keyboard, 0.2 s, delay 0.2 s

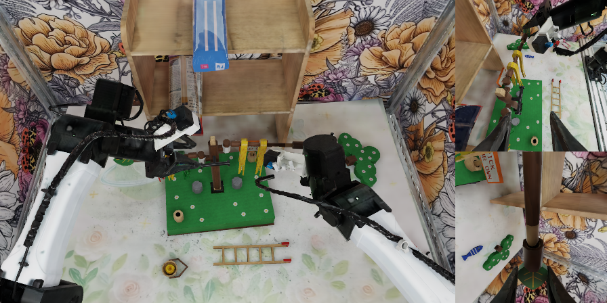R 202 659 422, 9 50 86, 3 -87 50, 33. L -69 591 360, 82 56 16, 19 0 -98, 45. Camera 926, 1 85 53, 100 -1 0

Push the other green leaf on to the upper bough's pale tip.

R> a1 x4
